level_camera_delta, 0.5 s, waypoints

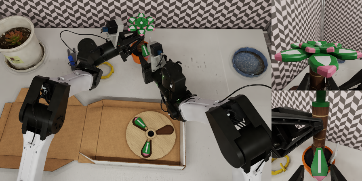R 38 725 512, -42 16 89, 90 0 43, 42. L 9 671 561, 89 -20 41, 41 -2 -91, 26. Camera 851, 0 89 46, 100 0 0

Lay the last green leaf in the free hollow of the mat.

R502502503498501500476 L500498500500499500485
